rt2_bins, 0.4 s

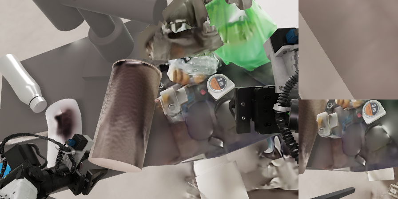R 271 -163 326, 45 48 -75, 29 -87 -39, 94. L 208 260 75, 55 -40 -74, -57 -82 2, 71. Camera 19 -172 846, 42 34 -84, 16 -94 -30

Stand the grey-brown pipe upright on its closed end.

0 128 128 128 128 128 128 0 129 125 122 127 128 129 61
